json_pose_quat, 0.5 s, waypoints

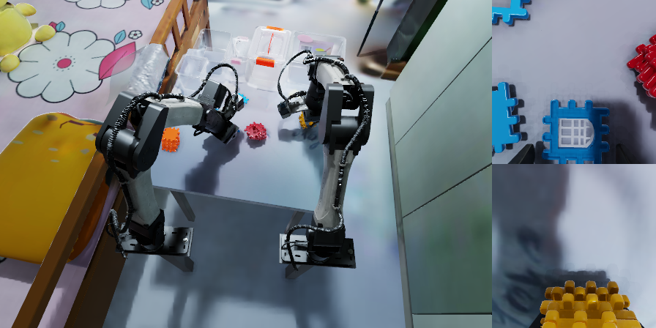R 436 -218 25, 0 0 -100, 98 19 0, 49. L 378 59 20, 36 -28 -89, -63 -78 -1, 64. Camera -167 -38 828, 46 3 -89, 6 -100 0
{"right": {"position": [0.436, -0.218, 0.025], "rotation": [0.001, -0.636, -0.772, -0.001], "gripper": 0.049}, "left": {"position": [0.378, 0.059, 0.020], "rotation": [0.073, 0.917, -0.324, 0.222], "gripper": 0.064}}

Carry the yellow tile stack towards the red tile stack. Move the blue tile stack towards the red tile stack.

{"right": {"rotation": [0.001, -0.636, -0.771, -0.001], "gripper": 0.038}, "left": {"position": [0.379, 0.057, 0.006], "rotation": [0.084, 0.917, -0.321, 0.222]}}
